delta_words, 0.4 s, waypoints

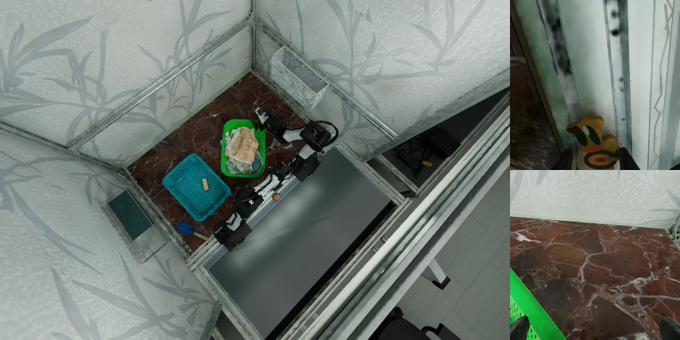R 15 1171 636, -60 32 73, 75 -9 66, 92. L 110 1290 224, 0 100 2, 60 2 -80, 32. Camera 1302, 0 97 24, 100 0 0

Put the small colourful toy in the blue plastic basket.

R tipaway 0 L left 2 up 18 near 11 tipnear 1 close 32
